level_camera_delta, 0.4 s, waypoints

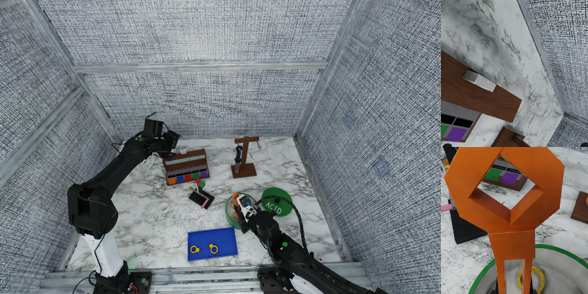R 67 734 298, -52 41 75, 82 -1 57, 21. L -216 643 569, 34 71 62, 38 -70 60, 86. Camera 846, -1 76 66, 100 1 0

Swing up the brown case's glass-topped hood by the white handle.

R491427508490512508479 L500500500
